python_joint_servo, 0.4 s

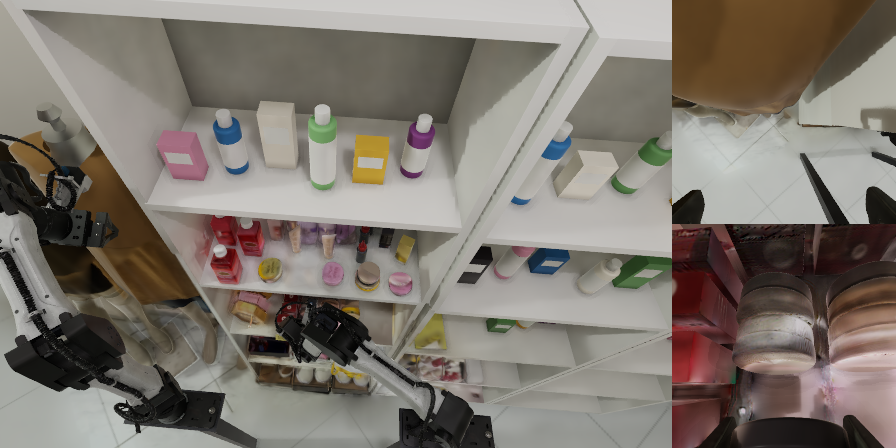R joints 59 178 96 19 34 52, 331 48 67, 68 4 -73, -2 -100 -6, 61. L joints 41 91 110 -88 19 37, 278 477 662, 47 -2 -88, -1 -100 2, 94. Camera -110 -46 1315, 57 2 -82, 7 -100 2
right.servo_j([1.024, 3.103, 1.683, 0.338, 0.594, 0.910])
right.gripper.move(0.061)
left.servo_j([0.711, 1.583, 1.916, -1.533, 0.330, 0.652])
left.gripper.move(0.094)

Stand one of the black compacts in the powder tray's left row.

right.servo_j([1.027, 3.105, 1.686, 0.350, 0.599, 0.905])
right.gripper.move(0.058)
